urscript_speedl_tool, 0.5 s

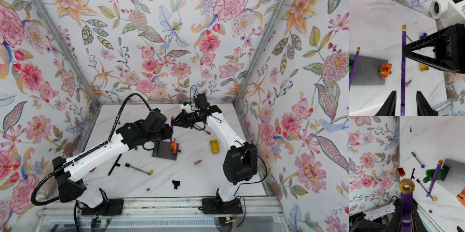R -2 637 475, -86 50 8, 51 86 3, 14. L -27 617 404, 47 70 54, 85 -51 -7, 29. Camera 901, 0 77 64, 100 0 0

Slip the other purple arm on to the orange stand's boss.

speedl(in_tool([0.001, 0.000, 0.000, 0.00, 0.00, -0.01]), a=5) # right
rq_move(255) # right
speedl(in_tool([-0.001, 0.000, -0.001, 0.00, 0.00, 0.00]), a=5) # left
rq_move(173) # left
